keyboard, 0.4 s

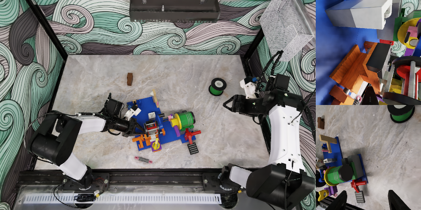R 307 669 359, -41 81 42, 89 45 0, 58. L -58 826 302, 88 45 -13, 45 -89 -6, 0. Camera 890, 1 88 48, 100 -1 0

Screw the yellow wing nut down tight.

R> x1 L> d9 r3 w4 i1 l1
